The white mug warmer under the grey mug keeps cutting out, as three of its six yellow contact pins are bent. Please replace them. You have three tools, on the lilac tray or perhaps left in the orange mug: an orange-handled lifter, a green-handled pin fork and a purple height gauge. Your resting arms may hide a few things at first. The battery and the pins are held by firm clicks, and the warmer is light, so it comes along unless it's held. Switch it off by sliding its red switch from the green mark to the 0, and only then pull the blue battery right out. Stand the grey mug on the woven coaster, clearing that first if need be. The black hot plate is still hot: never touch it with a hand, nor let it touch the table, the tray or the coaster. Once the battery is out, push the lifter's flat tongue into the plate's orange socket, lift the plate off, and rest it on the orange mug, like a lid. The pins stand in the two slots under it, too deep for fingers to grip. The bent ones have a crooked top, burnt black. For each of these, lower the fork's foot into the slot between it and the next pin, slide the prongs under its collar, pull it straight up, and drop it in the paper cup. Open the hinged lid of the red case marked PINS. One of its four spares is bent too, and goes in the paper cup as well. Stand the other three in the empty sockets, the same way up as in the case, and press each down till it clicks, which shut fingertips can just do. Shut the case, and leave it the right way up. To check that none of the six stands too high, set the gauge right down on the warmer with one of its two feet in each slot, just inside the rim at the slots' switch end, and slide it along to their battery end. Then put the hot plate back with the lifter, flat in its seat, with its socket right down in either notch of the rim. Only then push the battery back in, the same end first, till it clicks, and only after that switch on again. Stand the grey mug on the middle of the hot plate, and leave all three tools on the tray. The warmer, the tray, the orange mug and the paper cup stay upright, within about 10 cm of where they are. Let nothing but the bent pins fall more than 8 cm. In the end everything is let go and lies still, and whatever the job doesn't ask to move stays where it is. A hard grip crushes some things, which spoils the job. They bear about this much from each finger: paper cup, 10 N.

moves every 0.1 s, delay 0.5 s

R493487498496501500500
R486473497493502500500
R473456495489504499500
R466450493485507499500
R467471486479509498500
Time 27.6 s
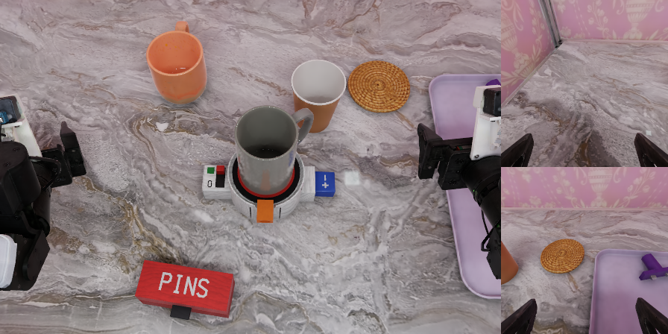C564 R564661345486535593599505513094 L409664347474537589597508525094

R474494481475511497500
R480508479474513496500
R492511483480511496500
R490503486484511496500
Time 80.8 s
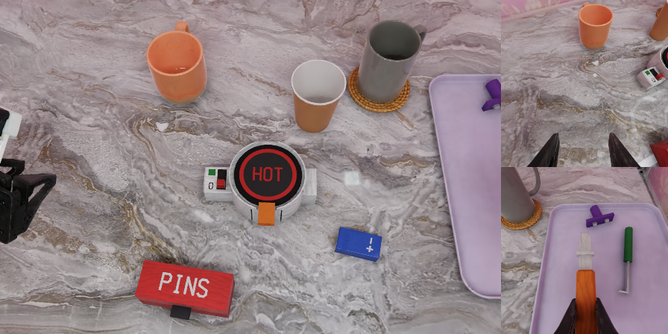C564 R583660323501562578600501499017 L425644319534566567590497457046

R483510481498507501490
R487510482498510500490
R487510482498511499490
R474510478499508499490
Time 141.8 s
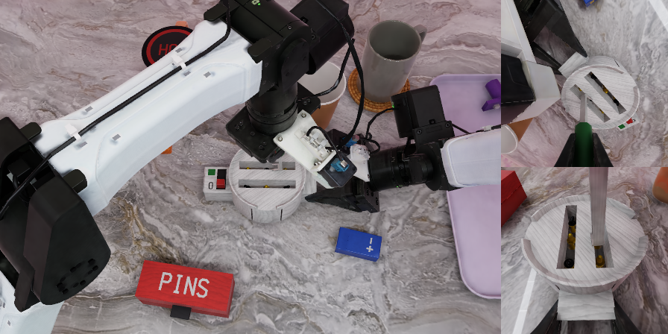C564 R516678329412548503503501600044 L500651333505600508431510428016

L501499501
L501497501
L501497501
L502498502
L501500502
L501501502
L501502502
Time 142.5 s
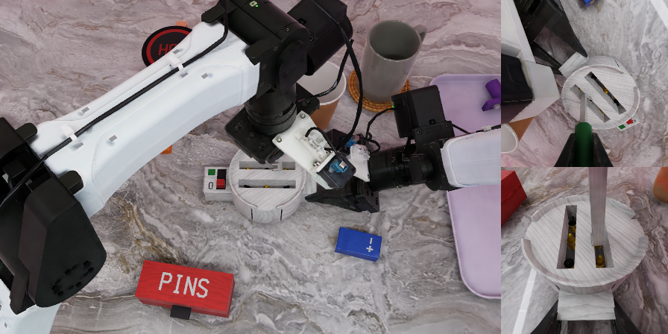C564 R516678329412548503503501600044 L500651333505599509432510428016

L502502502
L501502502
L501502502
L501503501
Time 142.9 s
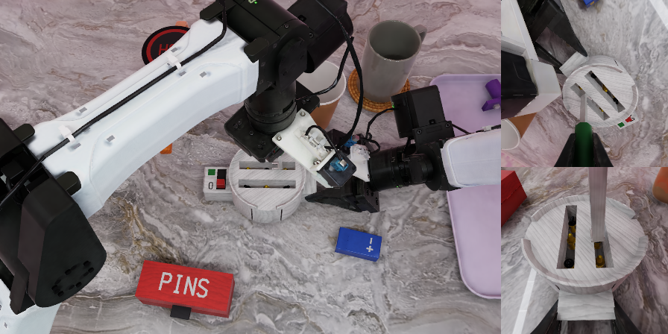C564 R516678329412548503503501600044 L500650333506599509432510428016

L501503501
L500503501
L500503500
L500504500
L500503500
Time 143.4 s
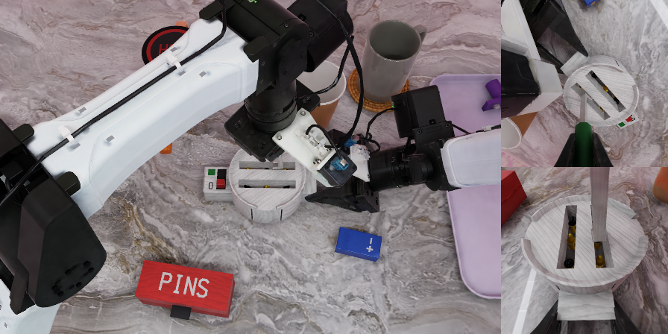C564 R516678329412548503503501600044 L500650333506599509432511428016

L500503500
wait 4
L500499501501501501490
L501499502502503503490
L501500502502503503490
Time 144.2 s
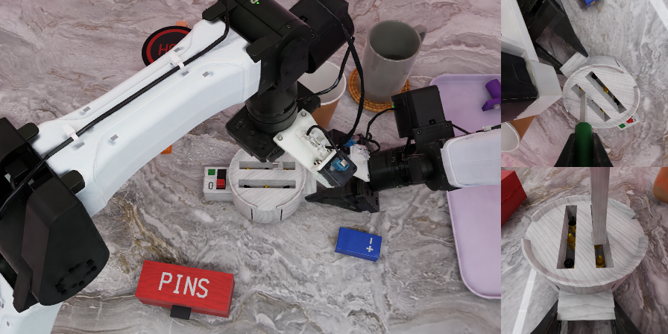C564 R516678329412548503503501600044 L500651333505599509431510428016

L498501501501502503490
L496502500
L496502500
L497502500
L498501500
L498501500
hold
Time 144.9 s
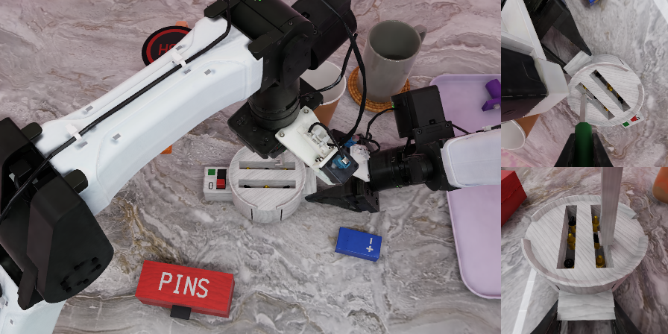C564 R516678329412548503503501600044 L501650335505599510430511429016

hold
hold
hold
L501501498
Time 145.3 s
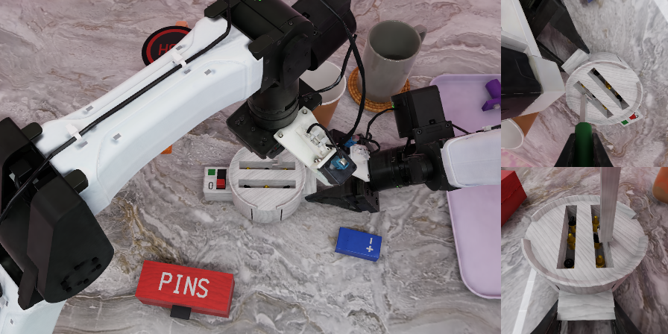C564 R516678329412548503503501600044 L500650335504599510430510429016

L502501497
L502501498
hold
hold
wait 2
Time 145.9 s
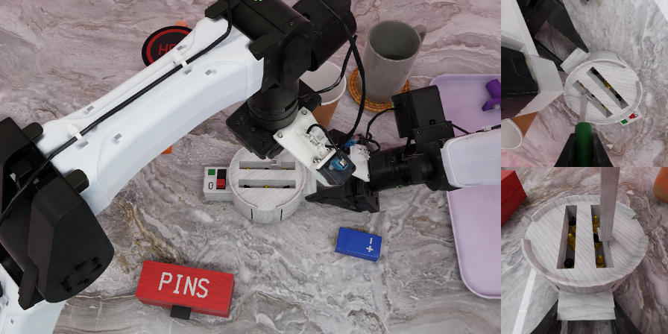C564 R516678329412548503503501600044 L500650335503599510430510430016

L499503500
L498506500
L498509499
L499510499
L500506500
L500505500
L500505500
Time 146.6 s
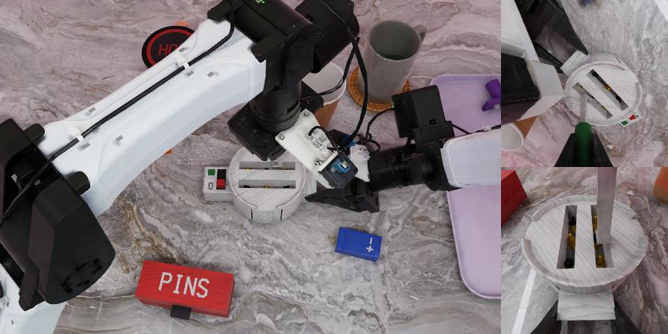C564 R516678329412548503503500600044 L500651334503599510429509430016

L500504499
L501502500
L501502500
L500502499
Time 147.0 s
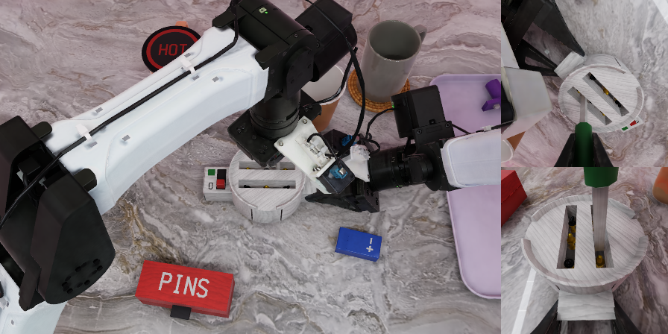C564 R516678329412548503503500600044 L500654334502600509429508430016

hold
L500498498
L499498498
L499498498
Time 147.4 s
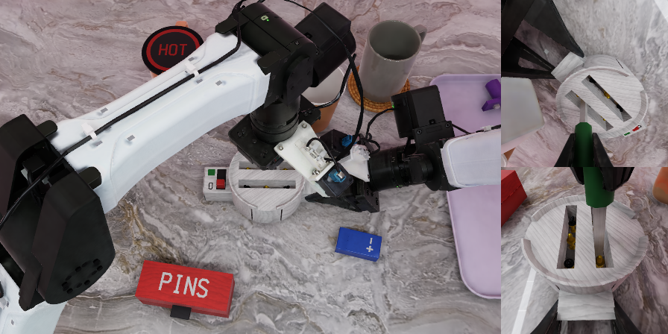C564 R516678329412548503503500600044 L500657334501600509429508430016

L499498498
L500500500500500500490
hold
hold
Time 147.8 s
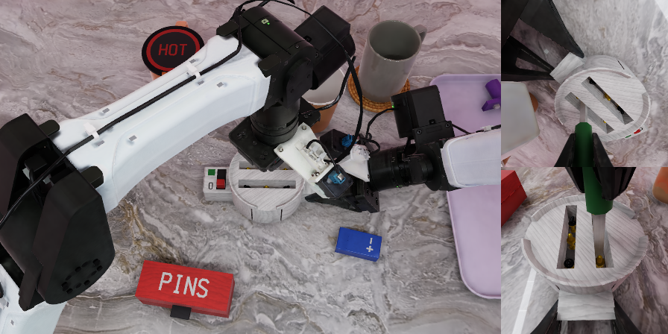C564 R516678329412548503503500600044 L500658334502600509429508430016

hold
R501504499499501499490 L497499501
R503508498497501497490 L495498501
R505512497496502495490 L492498500
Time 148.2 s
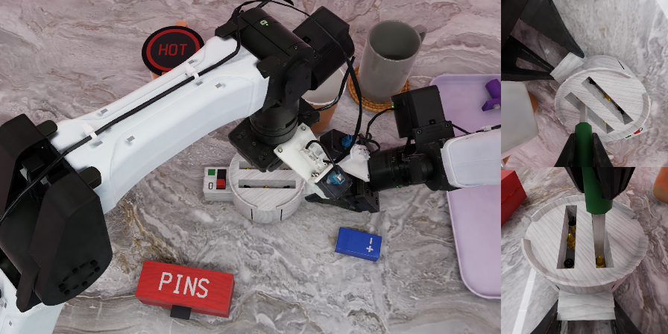C564 R516678329412548503503500600044 L500658334502599510429508430016

R506516495495503494490 L491497499
R508519495494503492490 L491497499
R509523494493504491490 L492497500
R509523494493504491490 L492497500
R509522494493504491490 L492497500
R509522494493504491490 L492493500
R509522494493504491490 L492489500
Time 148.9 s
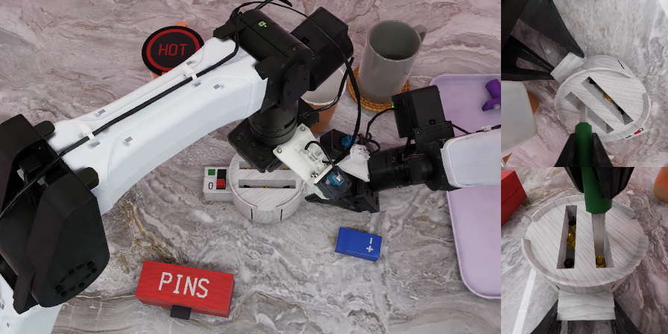C564 R516678329412548503503501600044 L500658334503599510429509430016

R509523494493504491490 L492485500
R509523494493504491490 L492481499
R509522494493504491490 L494474499
R509522494493504491490 L497469499
R509523494493504491490 L498460499502500498490
R509523494491505491490 L500452499503500497490
